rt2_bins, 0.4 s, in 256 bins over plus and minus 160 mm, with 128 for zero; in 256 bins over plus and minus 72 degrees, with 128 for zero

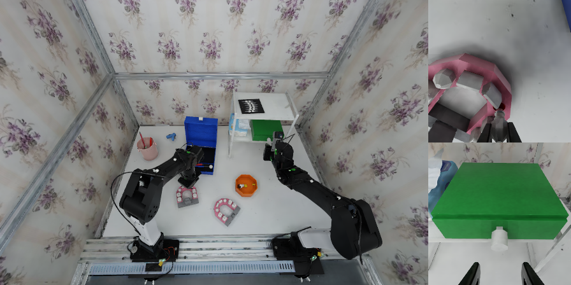R 416 -236 203, 93 -6 -37, -6 -100 1, 40. L 278 165 56, 0 0 -100, 80 -60 0, 14. Camera -119 65 882, 63 -2 -77, -1 -100 1

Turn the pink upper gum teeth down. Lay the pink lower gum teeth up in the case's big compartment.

0 128 128 128 128 128 128 145 127 128 120 128 129 129 233
